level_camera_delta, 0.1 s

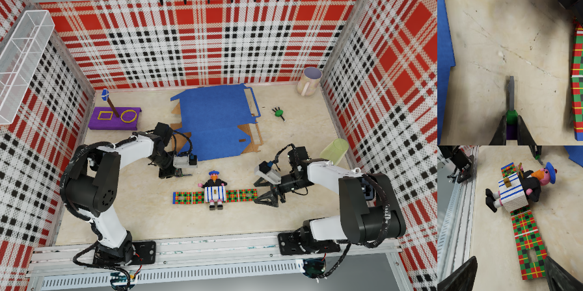R 136 801 287, -85 52 -10, 11 36 93, 75. L -156 852 383, 36 93 -4, 4 -6 -100, 13. Camera 874, 0 86 52, 100 0 0

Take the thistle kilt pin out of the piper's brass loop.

R504498517528489506501 L500504491495499501487
